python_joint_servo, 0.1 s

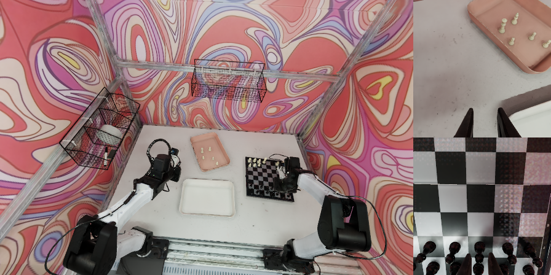R joints -2 91 52 -38 0 0, 307 -319 48, 23 -1 -97, -5 -100 -1, 16. L joints -14 69 36 -8 0 1, 336 218 134, 73 -19 -66, -25 -97 0, 22. Camera -93 53 882, 65 3 -76, 7 -100 3
right.servo_j([-0.043, 1.585, 0.905, -0.656, 0.002, -0.004])
right.gripper.move(0.016)
left.servo_j([-0.247, 1.203, 0.632, -0.141, 0.005, 0.010])
left.gripper.move(0.022)

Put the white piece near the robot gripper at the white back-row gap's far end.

right.servo_j([-0.019, 1.526, 1.039, -0.822, 0.012, 0.009])
left.gripper.move(0.023)
